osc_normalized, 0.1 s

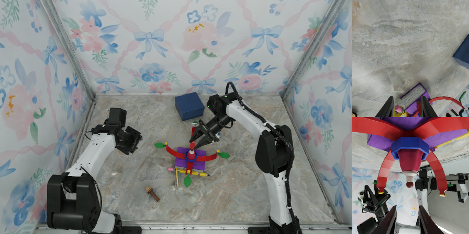R 313 -2 159, -43 73 -54, -86 -52 -1, 30. L 337 236 123, 38 -31 -87, 73 -48 49, 38. Camera -119 70 881, 62 0 -78, 0 -100 0

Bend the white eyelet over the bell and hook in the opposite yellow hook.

[0.000, 0.002, 0.066, 0.045, -0.052, -0.001, 0.33, 0.068, -0.054, 0.012, -0.057, -0.047, -0.033, 0.16]
